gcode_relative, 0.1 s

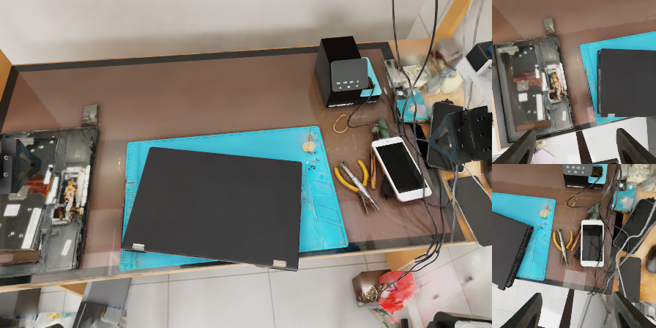R 282 -314 271, 46 14 -88, 22 -97 -4, 69. L 256 342 277, 49 -12 -86, -13 -99 6, 77. Camera -3 13 718, 49 -2 -87, -4 -100 0

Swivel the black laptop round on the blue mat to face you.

T1 G91 G1 X1.9 Y6.4 Z-4.5 A0.5 B-0.4 C1.8 S59.6
T2 G91 G1 X-2.4 Y-2.5 Z-4.4 A-0.6 B-0.6 C-1.6 S70.4
